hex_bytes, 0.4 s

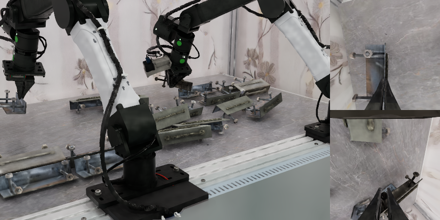R 20 329 1332, -23 90 37, -34 -43 84, 13. L -398 301 1089, -27 94 20, 87 15 47, 3. Camera 401, 0 30 95, 100 0 0

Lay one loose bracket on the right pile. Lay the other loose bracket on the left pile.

7007DB7768437F27E1FFF6277995D97CC7E97E5FFF
